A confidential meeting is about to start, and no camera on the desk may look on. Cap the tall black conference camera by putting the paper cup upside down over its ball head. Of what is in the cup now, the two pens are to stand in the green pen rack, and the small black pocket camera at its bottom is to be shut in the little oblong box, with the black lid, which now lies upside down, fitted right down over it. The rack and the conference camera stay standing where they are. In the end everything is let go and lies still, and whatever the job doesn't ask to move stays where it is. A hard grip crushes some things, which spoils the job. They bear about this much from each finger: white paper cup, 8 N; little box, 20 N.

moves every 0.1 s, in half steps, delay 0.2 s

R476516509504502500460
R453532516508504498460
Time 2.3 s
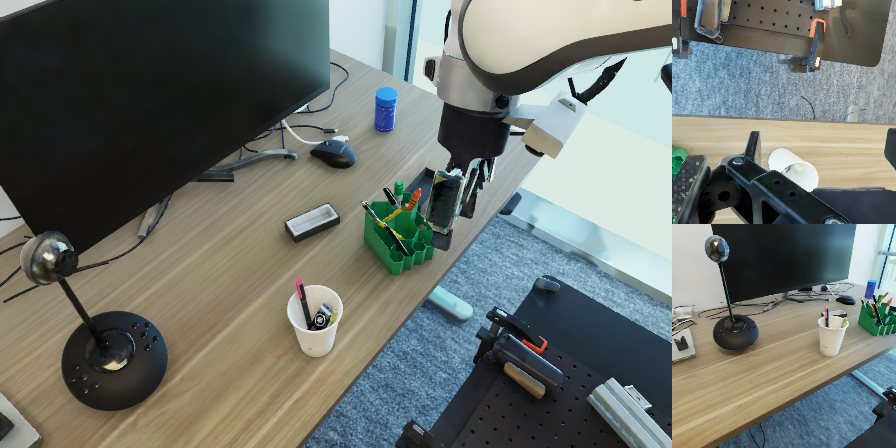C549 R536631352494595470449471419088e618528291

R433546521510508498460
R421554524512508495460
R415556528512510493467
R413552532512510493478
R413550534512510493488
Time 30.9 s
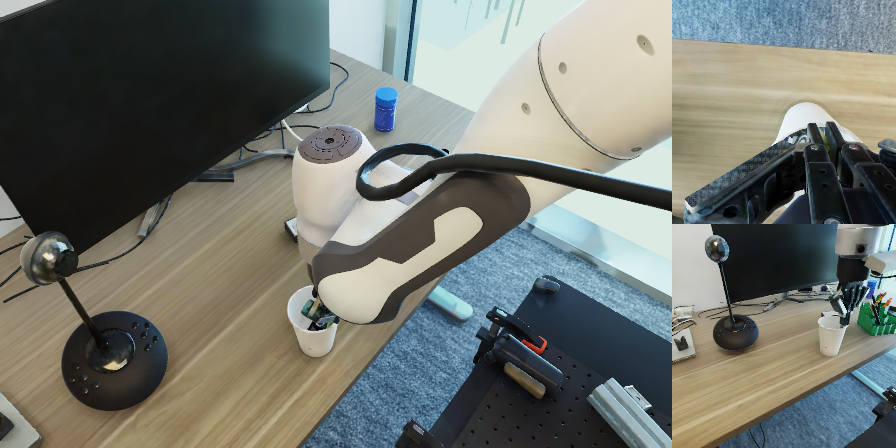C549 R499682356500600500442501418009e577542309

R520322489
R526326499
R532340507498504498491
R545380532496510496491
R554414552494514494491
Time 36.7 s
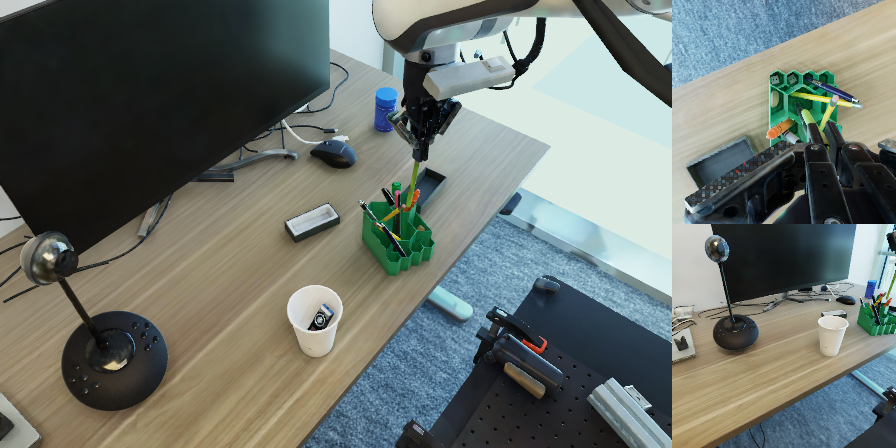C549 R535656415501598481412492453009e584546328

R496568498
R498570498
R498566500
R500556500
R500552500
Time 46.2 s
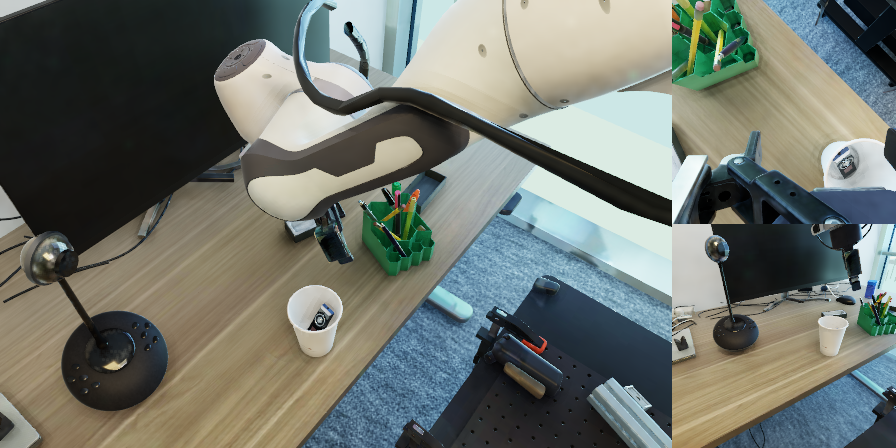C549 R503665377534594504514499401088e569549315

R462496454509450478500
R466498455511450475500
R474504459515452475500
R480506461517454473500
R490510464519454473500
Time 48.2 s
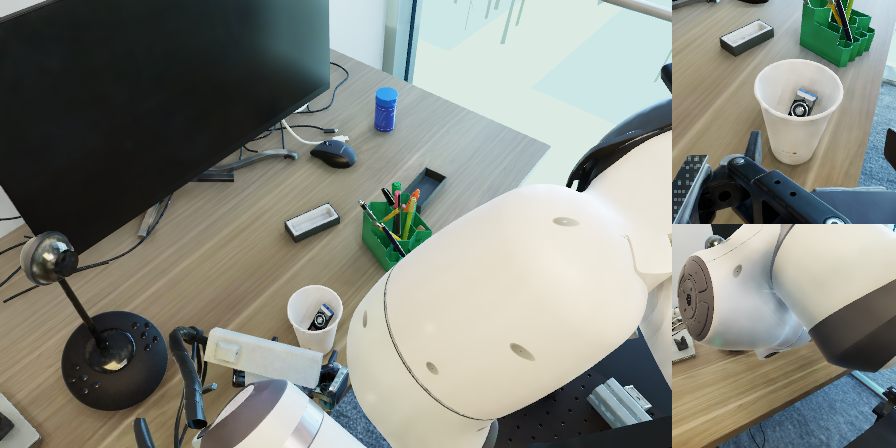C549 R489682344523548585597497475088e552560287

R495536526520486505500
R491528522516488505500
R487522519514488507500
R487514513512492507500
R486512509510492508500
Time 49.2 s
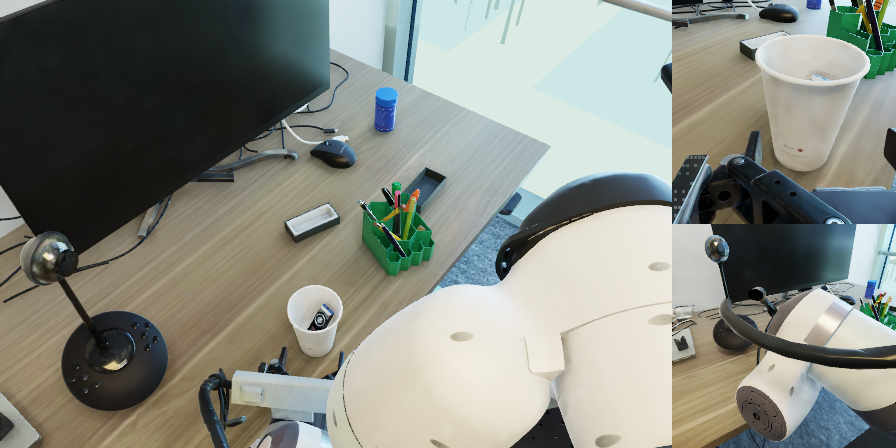C549 R491696350513533594599496488088e544572283

R488506505508494508500
R488502503506494508500
R488498501506496508500
R488494501504496508500
R488492501504496508500
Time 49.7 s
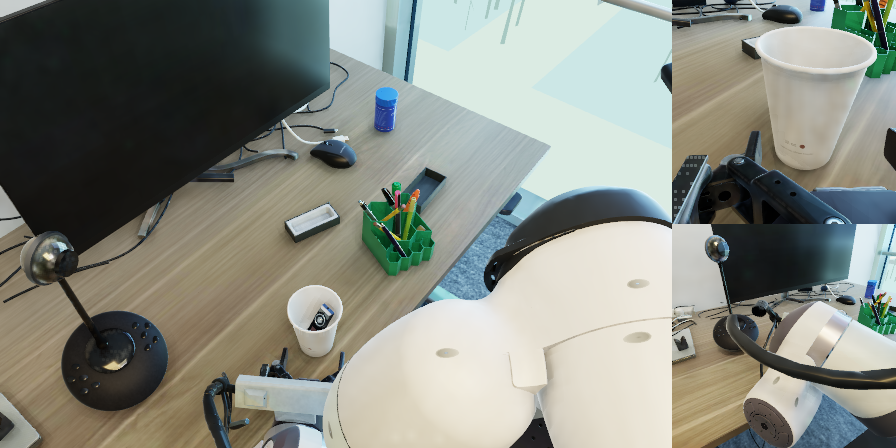C549 R491699351511531595599497489088e542575283

R490492500504496506500
R494492500504498506500
R496494498
R498496498
hold
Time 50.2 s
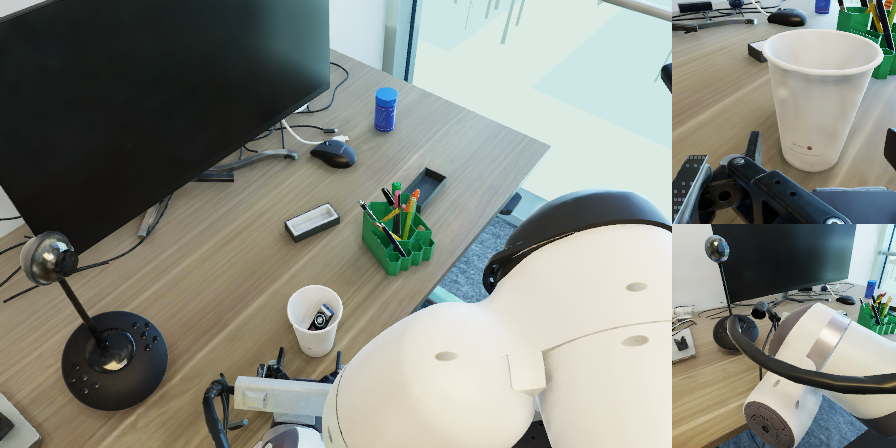C549 R490698351509529595600499491088e542575283

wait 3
R503504518
R504510536
R504514552
R504520556
R504524542494500500500
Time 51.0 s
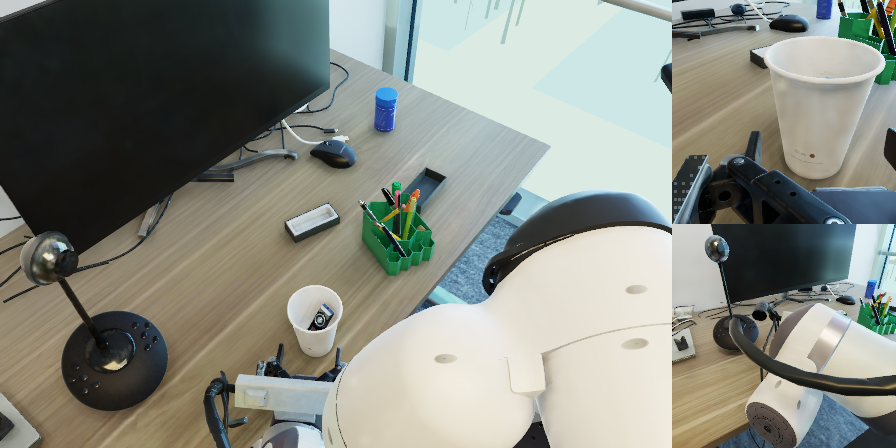C549 R490697353508527596600500491088e542575283

R502524536492500500494
R501522528492500500494
R499520526494500500494
R499520522494500500500
R501522522494500500500
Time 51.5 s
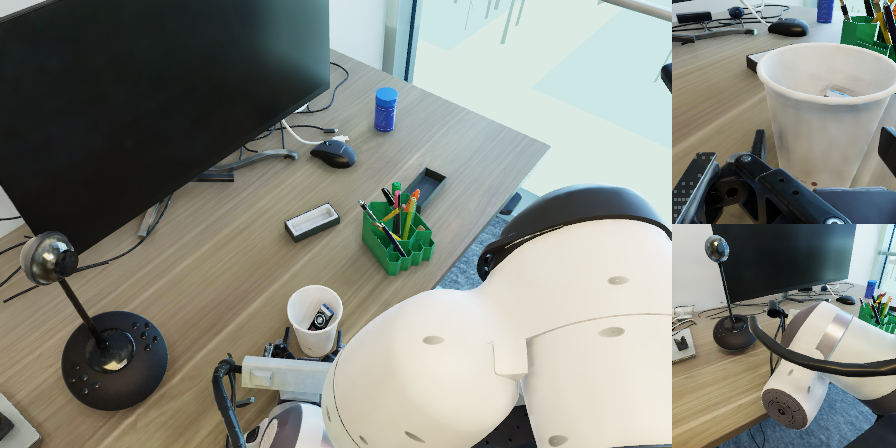C549 R491699360509526596600500491082e541577285

R503522522492500500500
R503522522492500502500
R503520522492502502500
R503518516492502502500
R500516510494500500500
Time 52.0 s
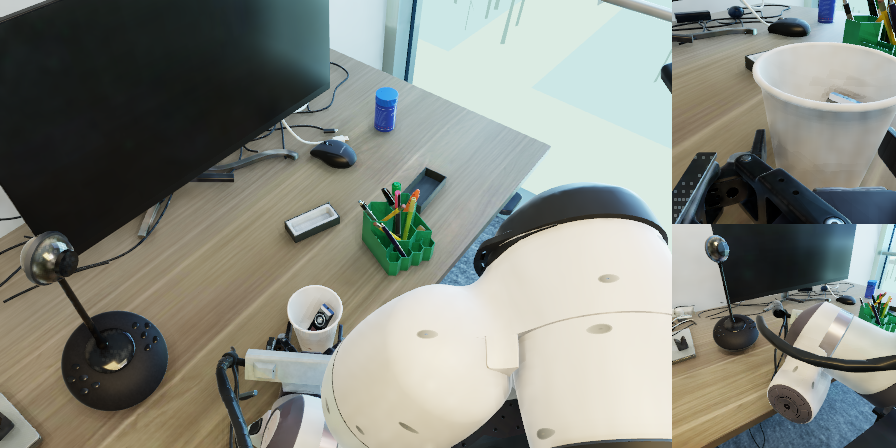C549 R491700364508526596600500491082e541578287

R498514506494500500500
R498514504494500500500
R498514504494500500500
R498514504494500500500
R500512504494500500500
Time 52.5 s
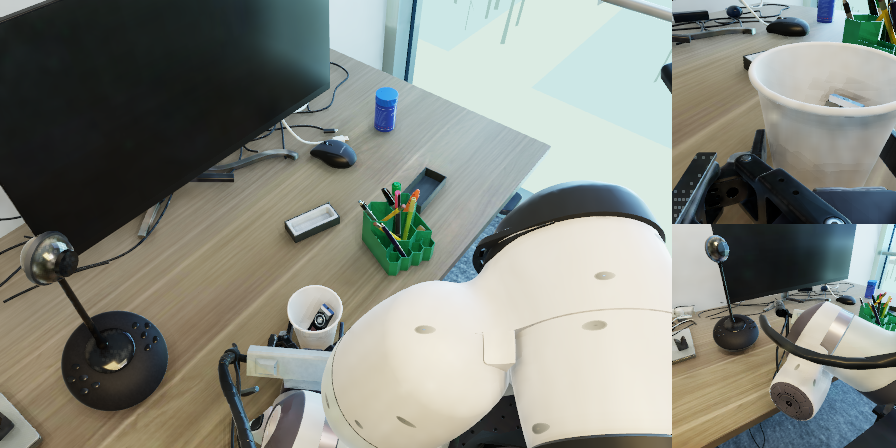C549 R492700365509526596600500491082e541578287

R500508504
R500504504
hold
hold
R500498496
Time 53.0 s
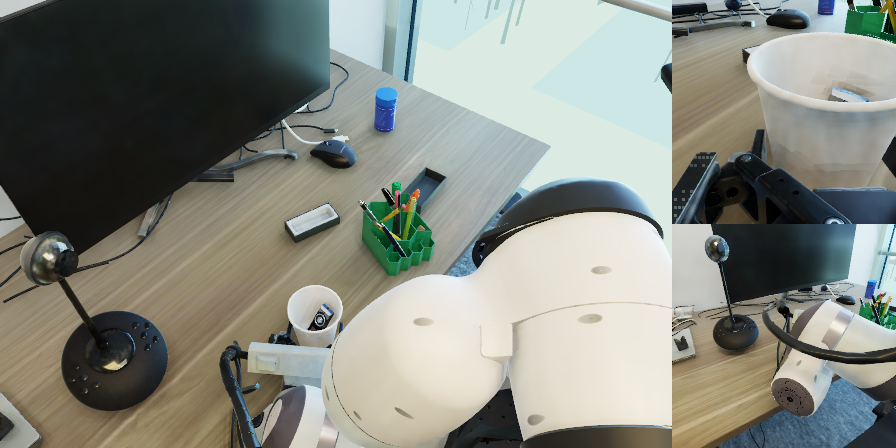C549 R492702366509529595600500491082e541578288

R500498496
R500498496
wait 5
R502494500
R502492500
R502494500
R502496500
R502496500
R502496500
R502496500
R502496500
R502496500
R502496500
R502496500
R502496500
R502496500
R502496500
R502496500
hold
hold
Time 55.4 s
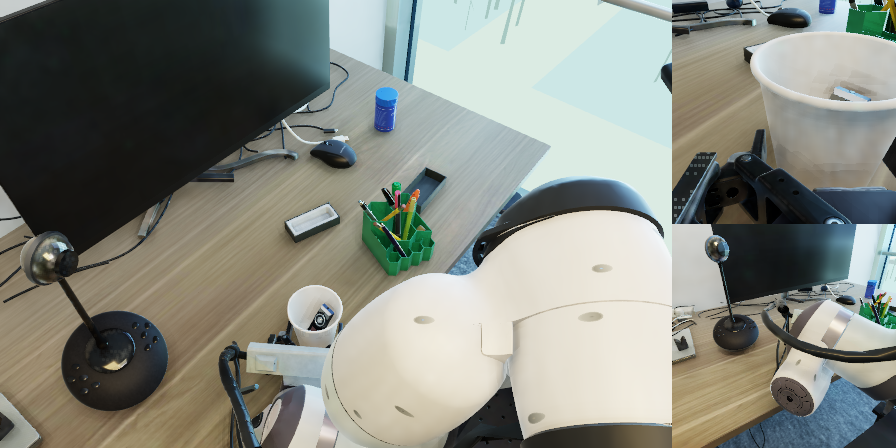C549 R491702366508529595600500491082e541578288

hold
hold
hold
hold
hold
R500502500
R500504500
R500504500
R500504500
R500504500
R500504500
R500504500
R500504500
R500504500
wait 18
R498500500500500500490
R498502500500500500490
R500502500500500500492
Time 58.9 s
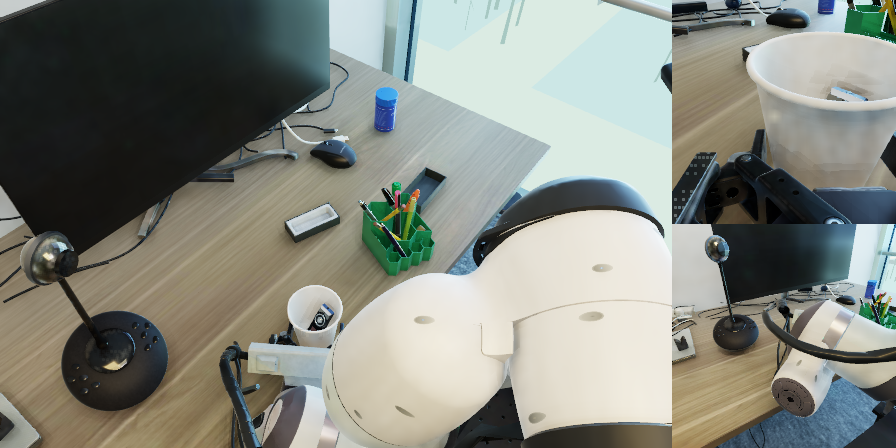C549 R492702365509529595600500491081e541578288

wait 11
R500484500498502500500
R500468500
R498462498486506503500
R498454496476510503500
R498454492462516504500
R500454490452520504500
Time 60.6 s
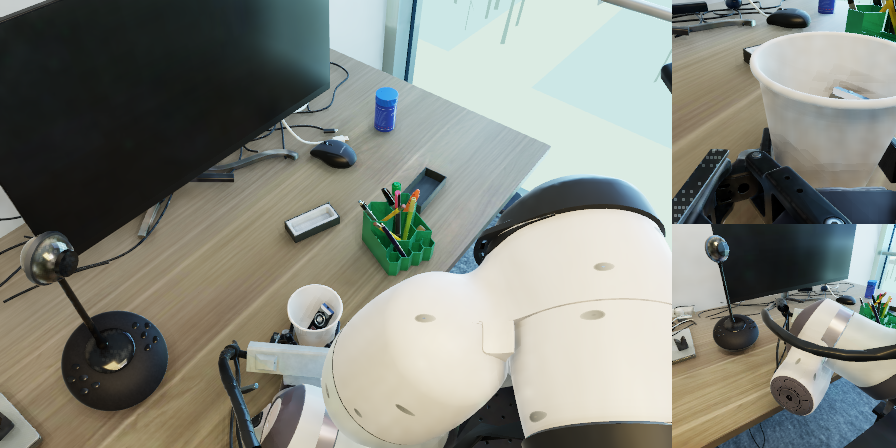C549 R491701365509530595600501490072e541577289

R501458488446520504500
R503460488444520506500
R505464486444518508500
R507466482444518510500
R507466478446516510500
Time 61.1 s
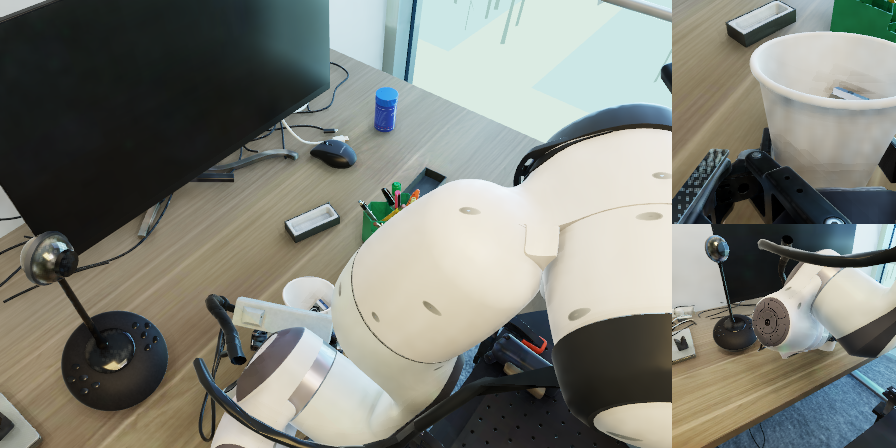C549 R489698365519555581597502477072e547568297

R505466476446516512500
R505470476447514514500
R503472476447514516500
R503478478449514518500
R503482478451514520500
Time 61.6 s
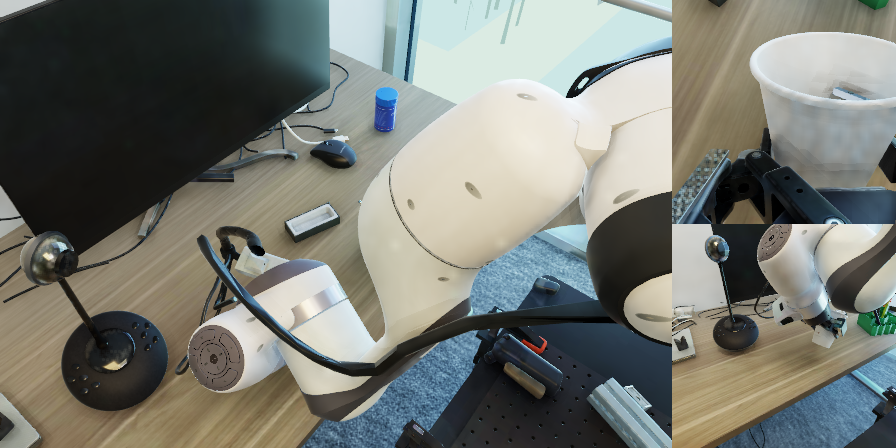C549 R488697363522580556593501462072e554560308

R501490478451514522500
R501494476453512524500
R501498478453512526500
R501498478455512528500
R499498478455512528500
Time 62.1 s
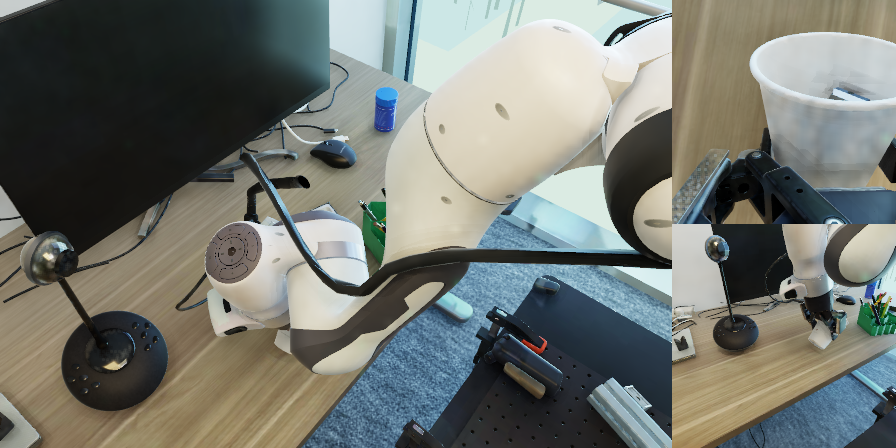C549 R486698361516595526586500450072e561558318

R499500480457512530500
R495504480459512532500
R493508482459514532500
R493510482461512534500
R493510484463512534500
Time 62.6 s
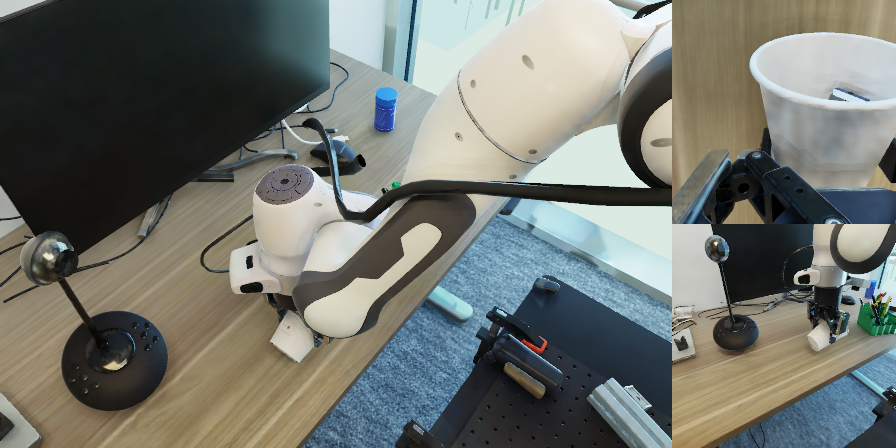C549 R486701359499600497579499439072e568559330

R495506488467508533500
R500500490469504531500
R502492492473500529500
R504486494477498527500
R504484494479496525500
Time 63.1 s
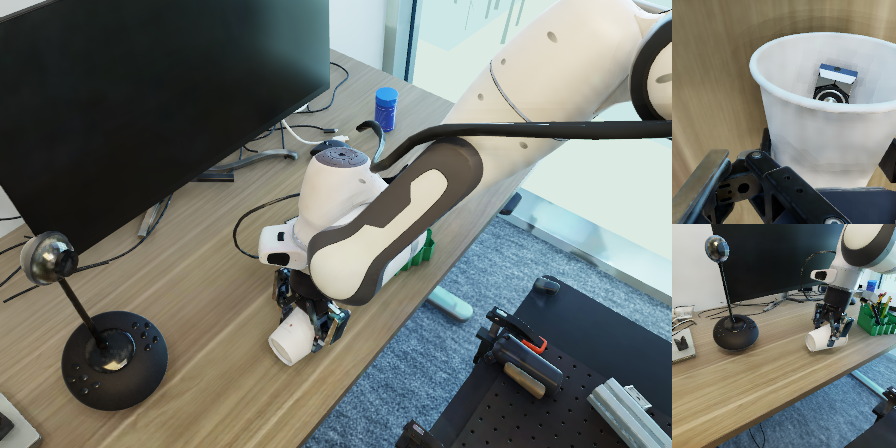C549 R485703358479594475572498431072e578563343

R504484494481494525500
R497484484481494525500
R495484476481492523500
R486484463479492523500
R480484455479492523500
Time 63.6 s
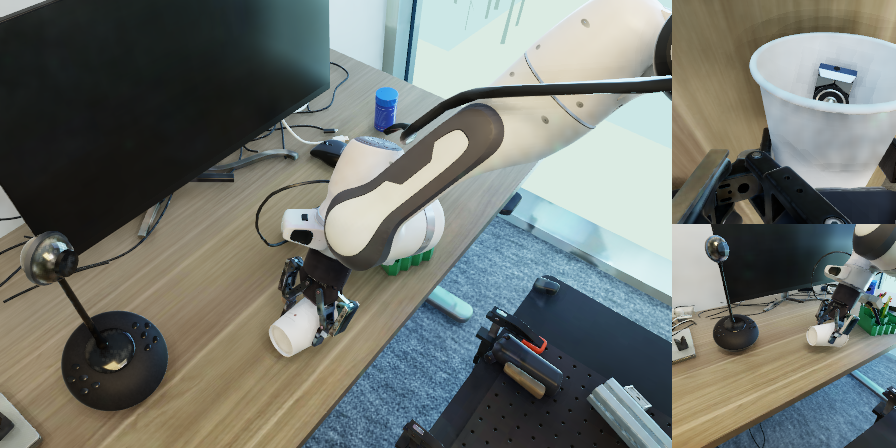C549 R484701359465586463571499430072e589569353

R476482449477492523500
R474482449477492523500
R474470451477492525500
R474460455477492525500
R478448461479492525500
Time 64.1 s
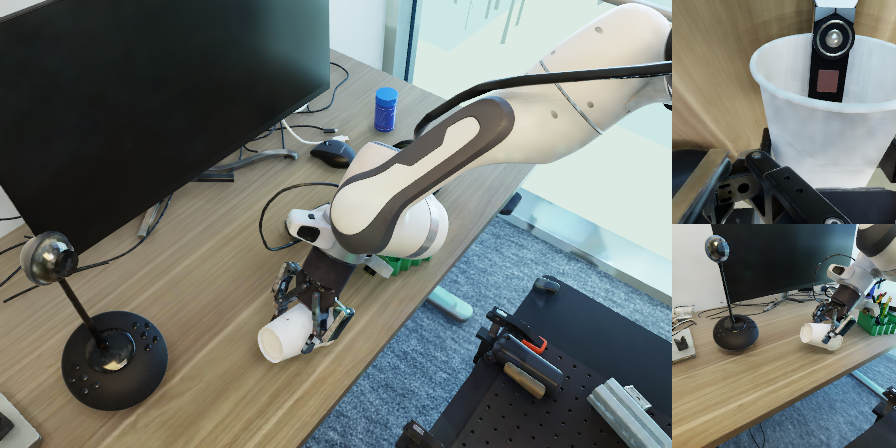C549 R480697353454574452571499430072e597576359

R482442465481490523500
R491450470485490519500
R495460472489492515500
R499476476492492510500
R503490476496490506500
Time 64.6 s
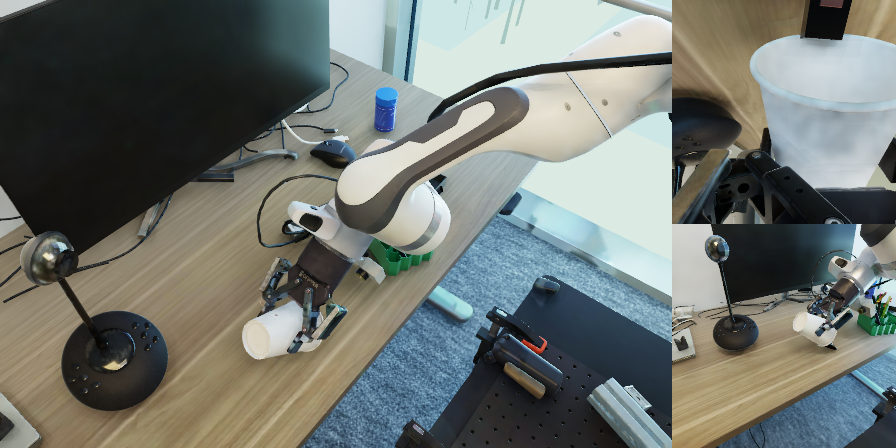C549 R475688349445561443571499430072e604581363

R507498478500490504500
R507502478500490502500
R507502480500490502500
R507502480502492502500
R507502486502492502500
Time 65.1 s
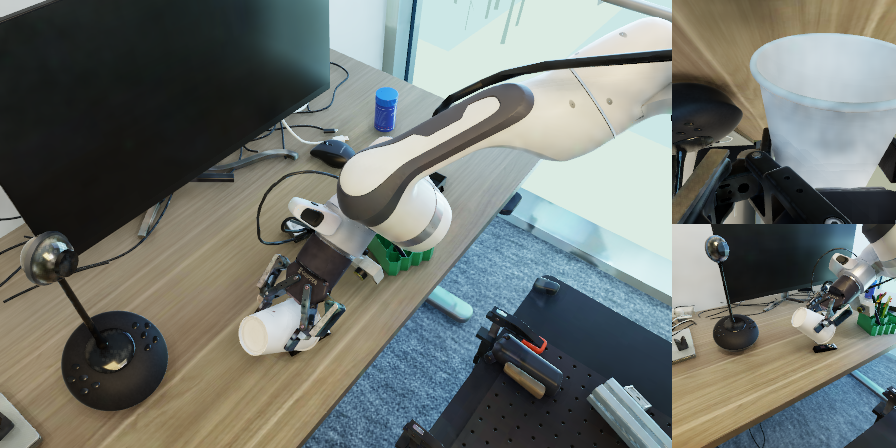C549 R474686348443558441571499430072e605582364

R505502488
R506504492
R504504494
R504504498
R504504500
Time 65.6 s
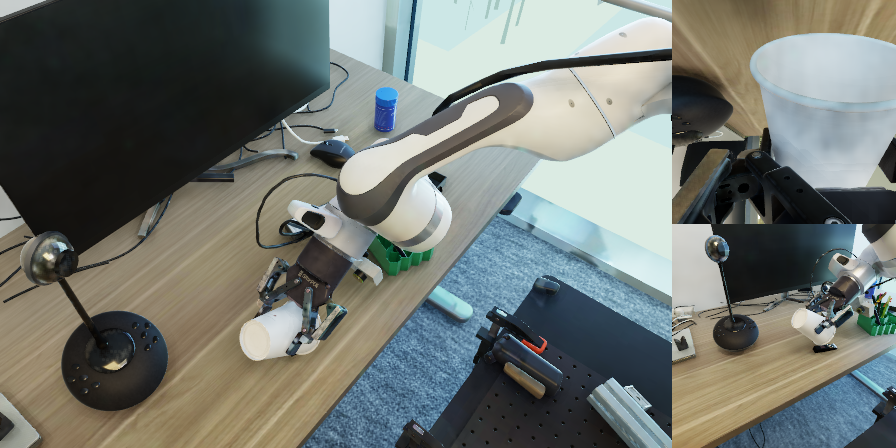C549 R475685346444557439574500433072e605582364

R504504502
R504504504
R504502504
R504502504
hold
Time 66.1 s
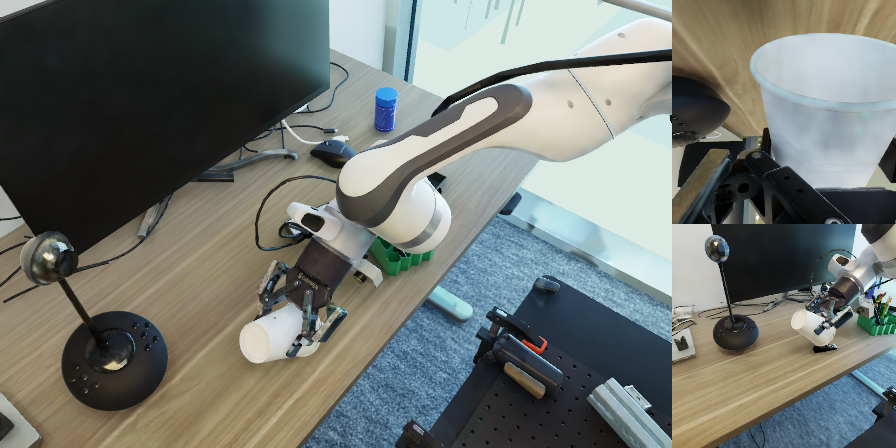C549 R475686346445557439574500433072e605582364

hold
hold
hold
hold
hold
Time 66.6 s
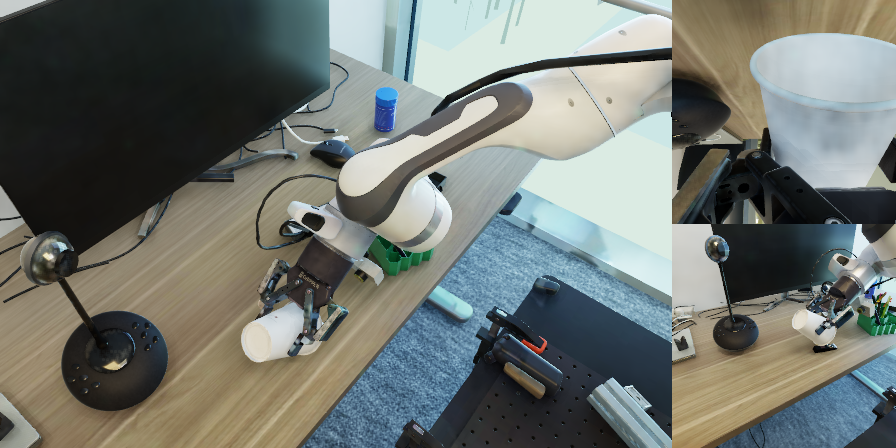C549 R475686346445558440574500433072e605581363

hold
R488454505490504508500
R478410507481504517500
R468368511473504525500
R467346515467504531500
R461344518466504536500
R451348516464506538500
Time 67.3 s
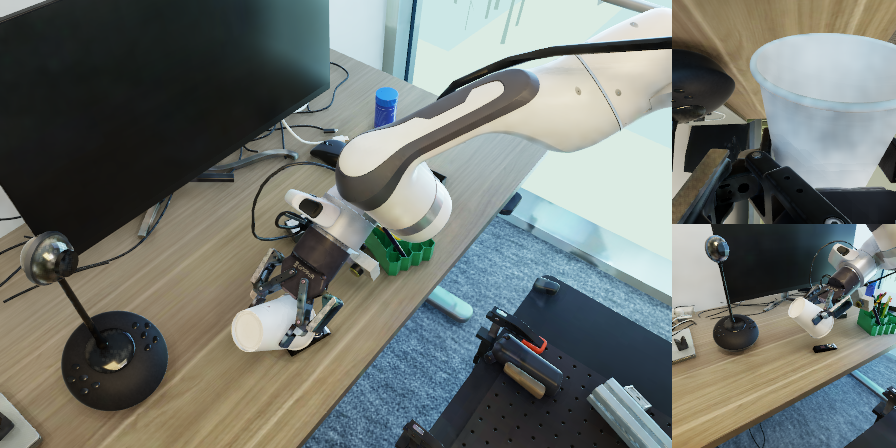C549 R472675346441551437573499432072e607581363

R436354511464504540500
R424358507462504540500
R412360506462504542500
R406362508462504542500
R412380512466504538500
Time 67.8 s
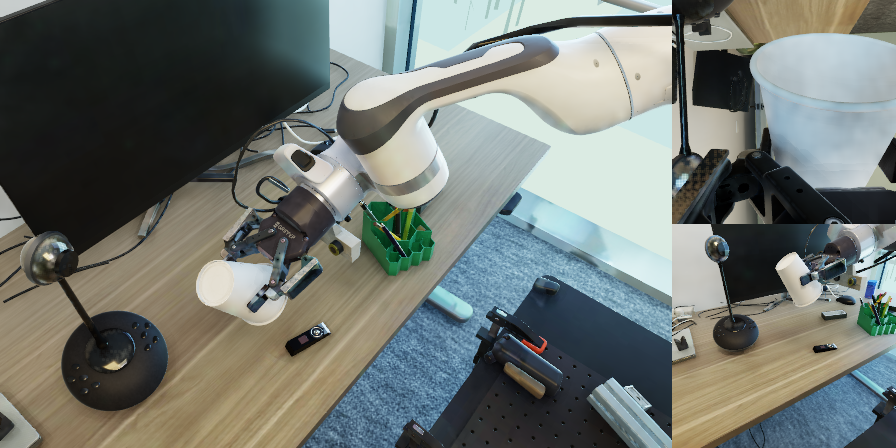C549 R463650345433528431572499430072e612584365

R419396516469504533500
R439420521475504527500
R455436526481504523500
R471452529485504519500
R479460533487504515500
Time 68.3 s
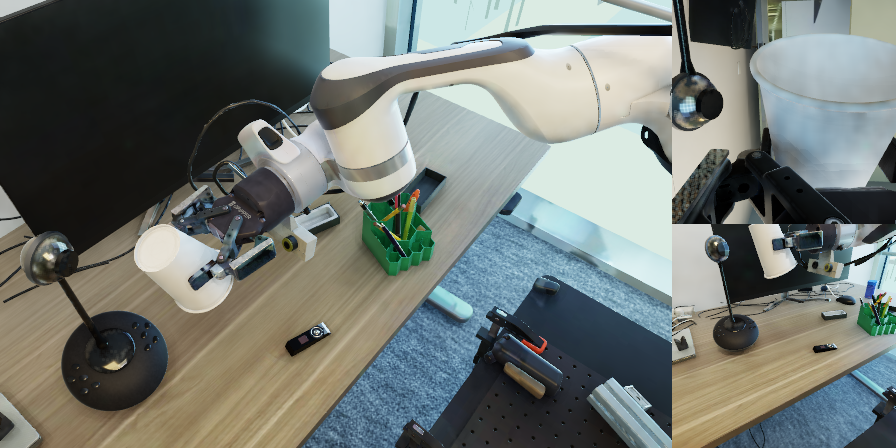C549 R449632341430506429571499430072e607593367

R487470533489504513500
R491476532492504510500
R495480530492504510500
R497482530494502508500
R497482530494502508500
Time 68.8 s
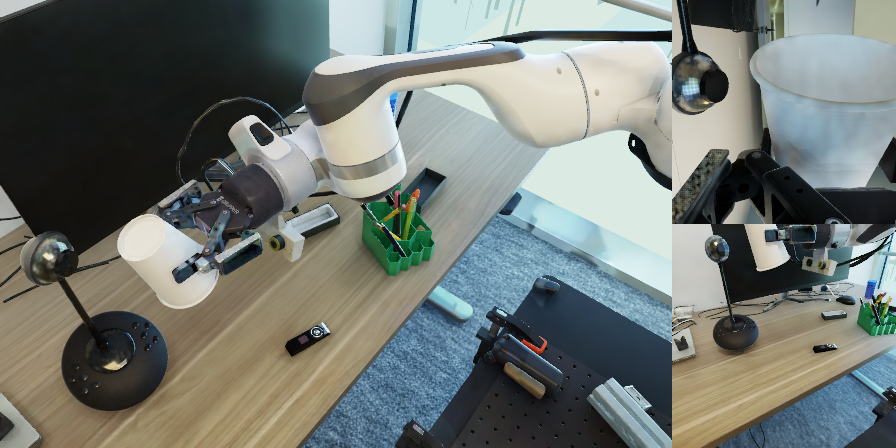C549 R446628341430501429571499430072e605596367

R497482530494502508500
R497486528494502508500
R499492518496502506500
R500498510
R502500502
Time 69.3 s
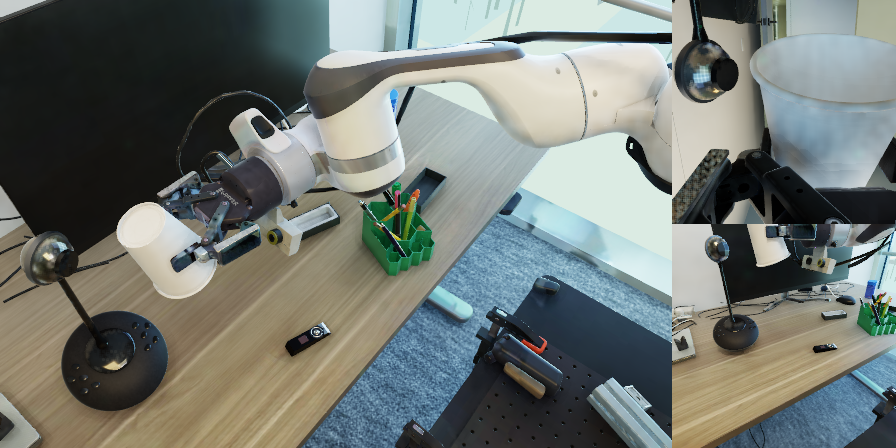C549 R445626344429498430570499429072e605597367

R504500498
R504500498
R506500498
R506502498
R506502498
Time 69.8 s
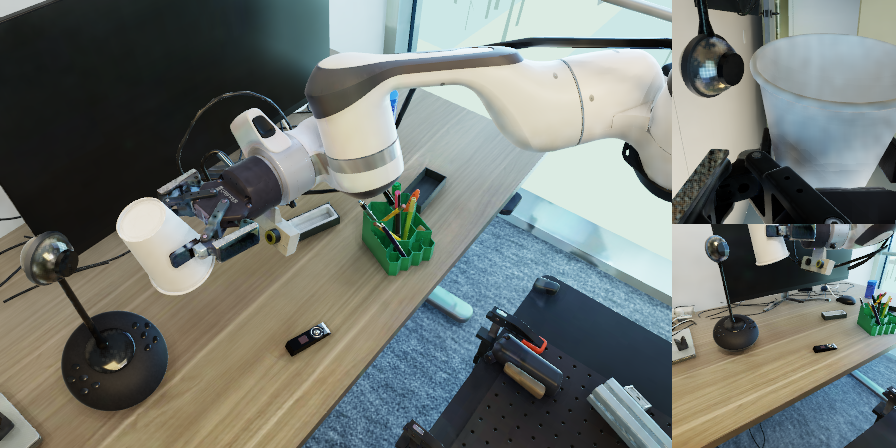C549 R445626345429495430570500429072e605600368

R506504498
R504502498
R504502498
R504502496
R502502498
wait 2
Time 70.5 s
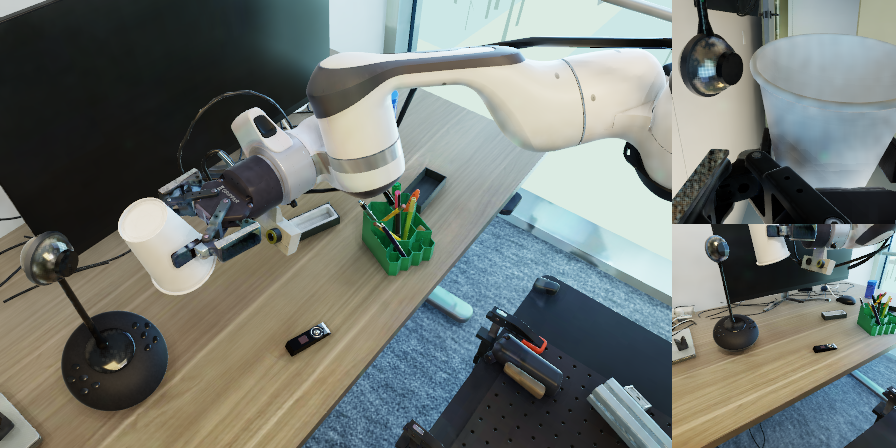C549 R446626345429496430570500429072e605600368

hold
R488464501492502506500
R476426501485504515500
R462394502477504523500
R452380504471506529500
R434400509471508527500
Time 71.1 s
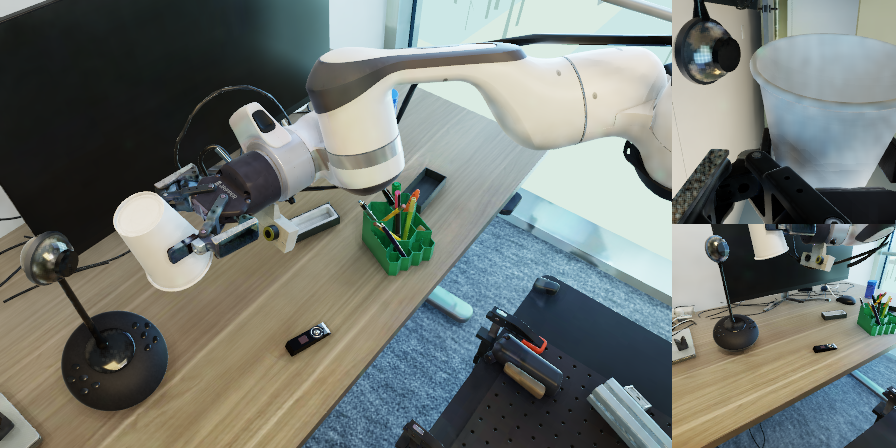C549 R445620344429493430570501429072e605599368

R417424514475508525500e423536487
R399458517481508521500e399528478
R385480517487506515500
R405494518490506510500
R403504520492504508500
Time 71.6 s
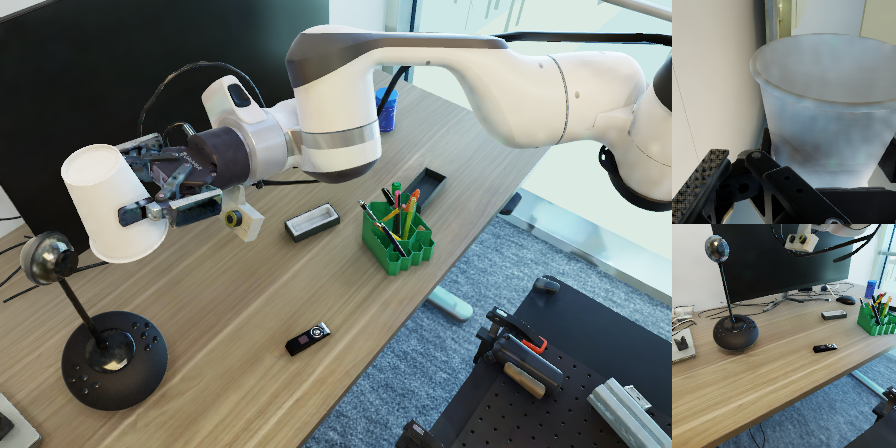C549 R435604343430477433569501428072e597601366

R401510522494504506500
R417512524492504506500e410512462
R415518522492504504500e406512456
R413522520494504502500
R419524520
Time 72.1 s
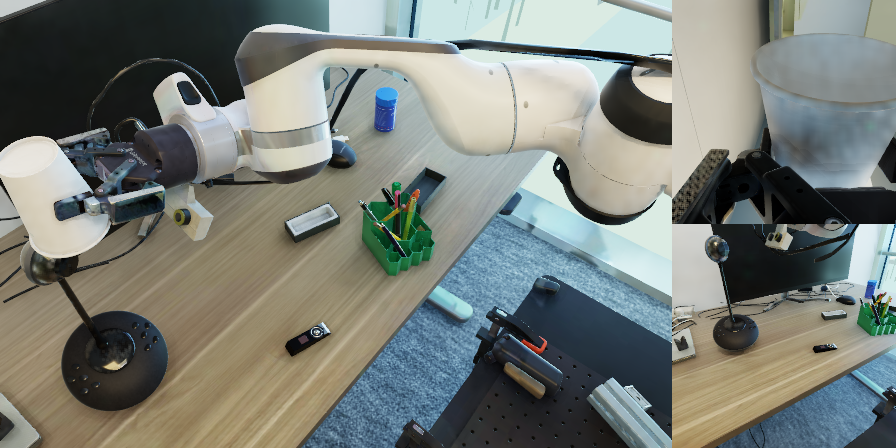C549 R421601343430474433569501428072e582602361

R423524517
R443538517
R461556516
R475570517494502498500
R483580517492502498500e471530479
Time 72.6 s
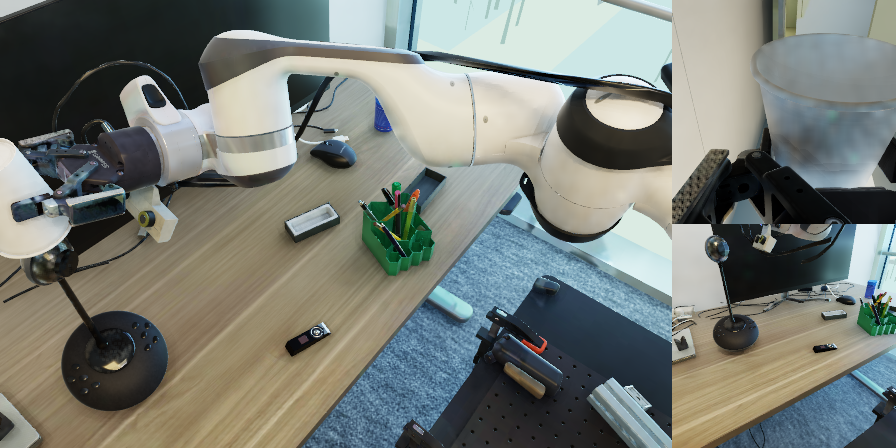C549 R410602343430473433568503427072e570604355

R485586517492502500500e471532481
R485586513494504500500
R484582509496504502500
R484576505496504502500
R484566505496504504500
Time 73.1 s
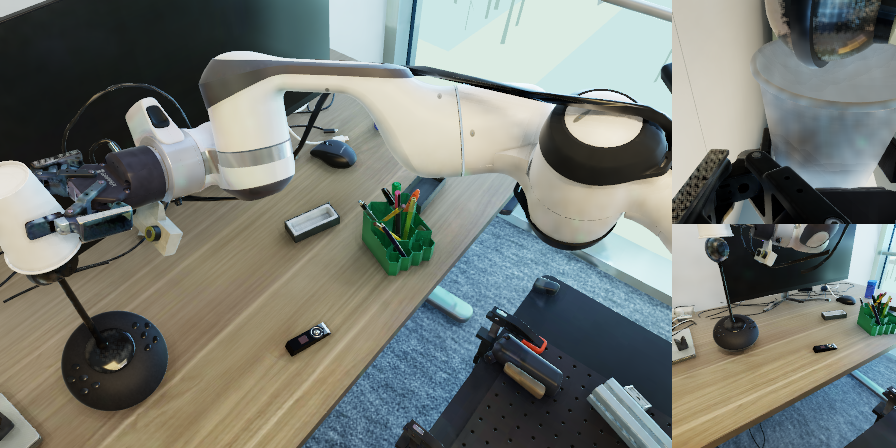C549 R410612345430474433569501428072e568606353

R484564505494504504500
R486562505494504504500e475526481
R486560503494504502500e475520481
R486556503496506502500
R486550501
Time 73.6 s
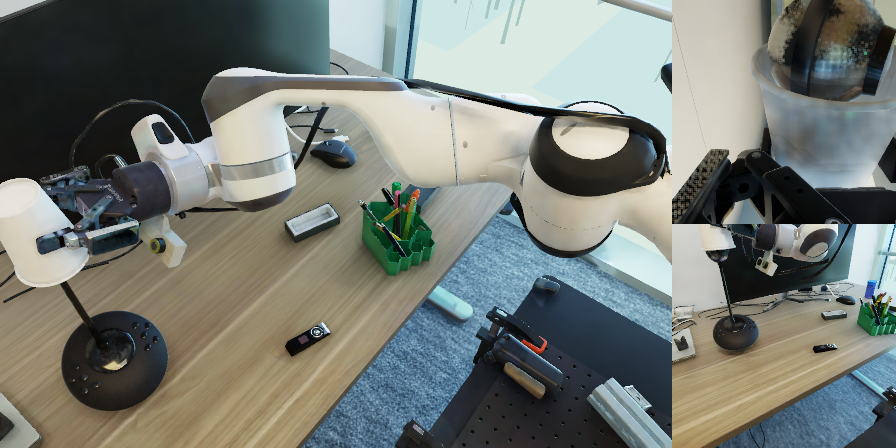C549 R410619345431473433569501428072e566608352

R488546501
R490548500
R490544500
R488540499e479510483
R488538499e479510483
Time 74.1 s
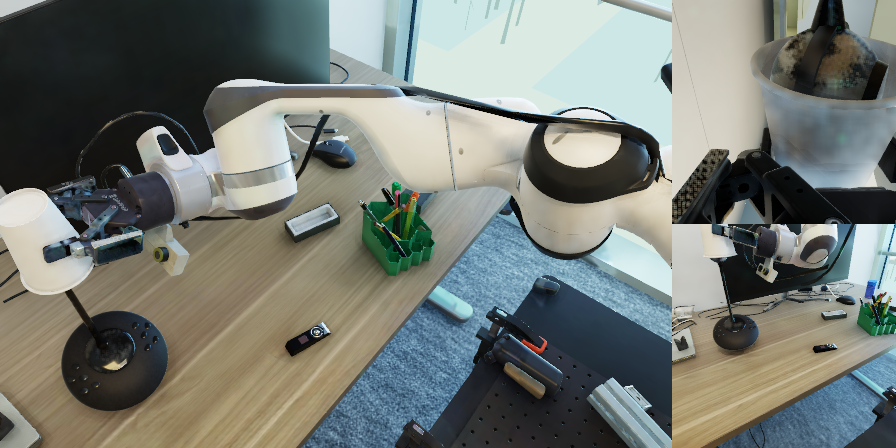C549 R410622345430472434569501427072e566609352

R488538499
R488534499
R488530499
R490526496
R492518498
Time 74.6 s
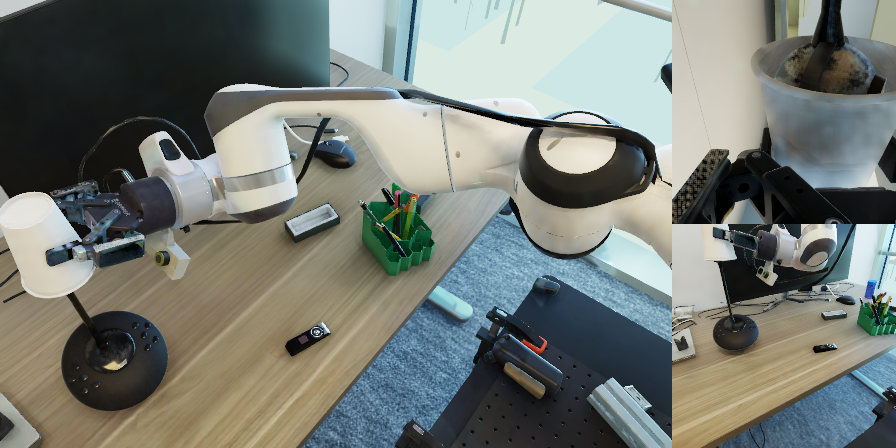C549 R409625346430472435568501427072e565609351

R496510498
R498504502
hold
hold
hold
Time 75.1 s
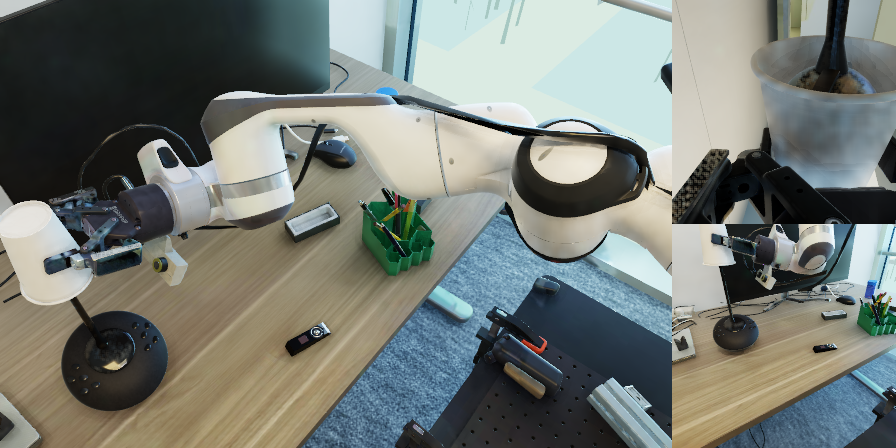C549 R408627345429472435567501426072e563610350

hold
hold
R502502500498500500517
R502500500498500500517
R502498500500500500515
R502496500500500500505
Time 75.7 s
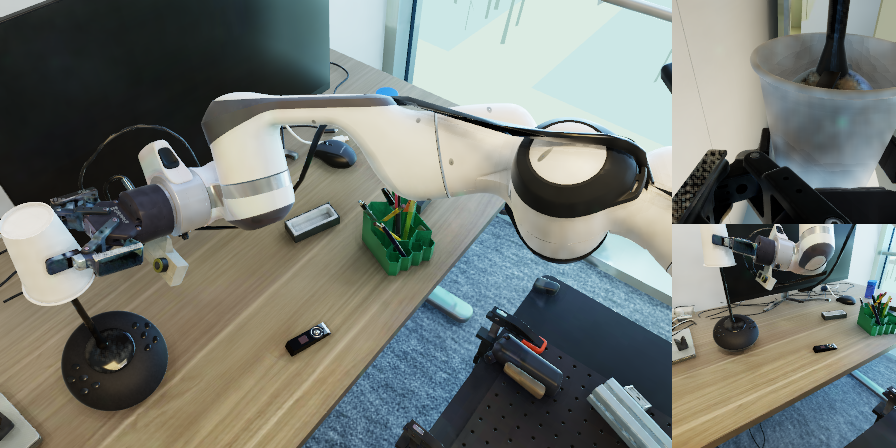C549 R408628345429472435567501426079e563610350

hold
hold
hold
hold
hold
hold
